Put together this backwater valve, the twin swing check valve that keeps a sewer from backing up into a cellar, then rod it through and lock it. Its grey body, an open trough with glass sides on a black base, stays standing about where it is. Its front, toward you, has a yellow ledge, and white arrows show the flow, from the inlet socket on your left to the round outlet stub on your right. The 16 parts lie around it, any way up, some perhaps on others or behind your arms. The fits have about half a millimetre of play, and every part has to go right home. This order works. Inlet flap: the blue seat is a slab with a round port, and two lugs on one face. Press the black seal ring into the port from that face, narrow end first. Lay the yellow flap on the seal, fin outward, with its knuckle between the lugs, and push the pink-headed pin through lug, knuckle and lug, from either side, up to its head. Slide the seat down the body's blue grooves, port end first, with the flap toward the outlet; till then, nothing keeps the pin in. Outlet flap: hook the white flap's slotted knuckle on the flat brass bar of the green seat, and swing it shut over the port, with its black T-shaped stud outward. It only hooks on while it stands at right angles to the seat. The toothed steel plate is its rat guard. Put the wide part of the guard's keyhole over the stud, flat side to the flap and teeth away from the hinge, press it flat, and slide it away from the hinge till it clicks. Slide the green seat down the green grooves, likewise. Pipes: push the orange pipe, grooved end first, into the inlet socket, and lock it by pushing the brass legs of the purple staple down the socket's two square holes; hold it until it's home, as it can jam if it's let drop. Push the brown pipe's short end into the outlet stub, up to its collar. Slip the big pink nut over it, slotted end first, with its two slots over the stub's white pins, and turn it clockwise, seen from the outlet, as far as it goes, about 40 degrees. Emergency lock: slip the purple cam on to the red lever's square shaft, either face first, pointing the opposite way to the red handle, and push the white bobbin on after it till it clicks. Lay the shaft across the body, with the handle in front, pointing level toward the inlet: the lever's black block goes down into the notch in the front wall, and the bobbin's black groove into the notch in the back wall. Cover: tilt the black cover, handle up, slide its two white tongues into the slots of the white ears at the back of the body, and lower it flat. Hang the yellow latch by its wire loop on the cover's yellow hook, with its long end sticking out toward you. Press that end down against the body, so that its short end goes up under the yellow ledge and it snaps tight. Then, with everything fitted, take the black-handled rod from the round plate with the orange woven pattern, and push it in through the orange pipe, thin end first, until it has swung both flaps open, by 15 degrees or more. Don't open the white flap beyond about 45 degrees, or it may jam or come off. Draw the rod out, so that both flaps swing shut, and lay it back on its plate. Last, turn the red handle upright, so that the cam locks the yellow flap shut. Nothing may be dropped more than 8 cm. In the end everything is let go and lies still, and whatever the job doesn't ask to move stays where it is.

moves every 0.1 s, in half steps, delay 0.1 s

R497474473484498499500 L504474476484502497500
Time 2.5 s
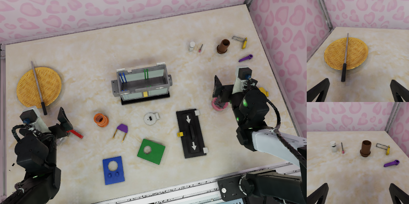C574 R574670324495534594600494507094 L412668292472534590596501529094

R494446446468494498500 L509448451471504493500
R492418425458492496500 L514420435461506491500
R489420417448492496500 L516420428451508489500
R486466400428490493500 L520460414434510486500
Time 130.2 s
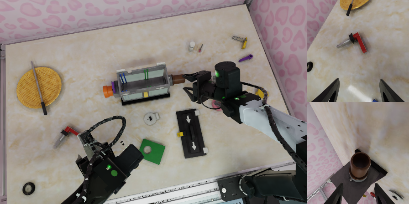C574 R531673319438562548514569430048 L446674258437565543574534558061

L409508453519448520500
L411506451516450521500
L412504449516450521500
L414504449514452521500
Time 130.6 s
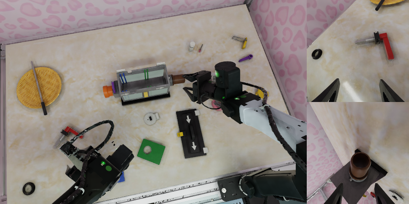C574 R531673319438562548514569430048 L435677252427561530554527579061

L414502449514452521500
L414502447512452521500
L416502448510454520500
L418502448510456520500
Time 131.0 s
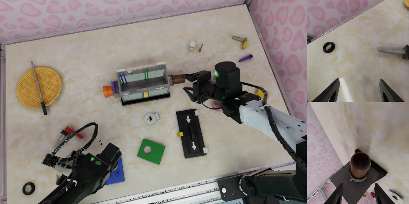C574 R531673319438562548514569430048 L423679246420558514530519594061

L422504451511456518500
L423504453511456518500
L427504456511458516500
L447500466505474515500
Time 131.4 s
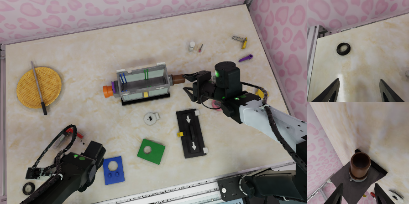C574 R531673319438562548514569430048 L412681238417556496503511599061

L453498469503478515500
L456496474501480514500
L453496471501478514500
L460496472497484514500
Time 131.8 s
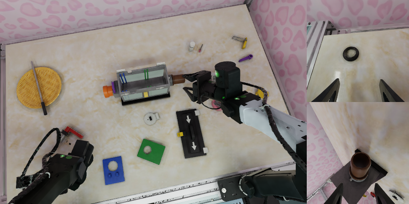C574 R531673319438562548514570430048 L406682235418556488489505599061

L468494476495488513500
L471494478494492511500
L472494476494492511500
L472494476492492511500
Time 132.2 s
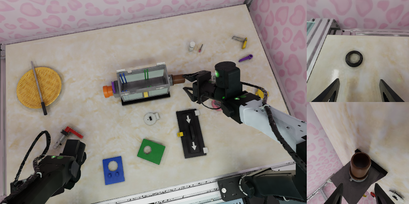C574 R531673319438562548514570430048 L402683233419556482477499597061

L472494476490492512500
L472494476488494512500
L478492478486498512500
L484492479484500509500
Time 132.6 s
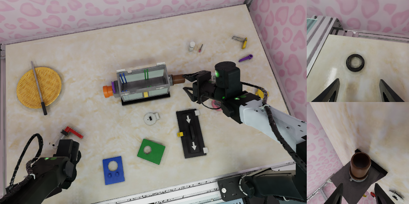C574 R531673319438562548514570430048 L399683231420557479471495595061

L487490481484502509500
L487490481482502509500
L489490482482504509500
L489490482482504509500
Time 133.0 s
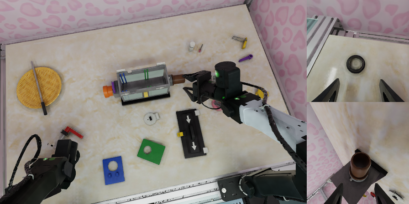C574 R531673319438562548514570430048 L398683231420556478470495595061

L491492482484504509500
L493494484485502505500
L496496487489500504500
L499498494494500501500
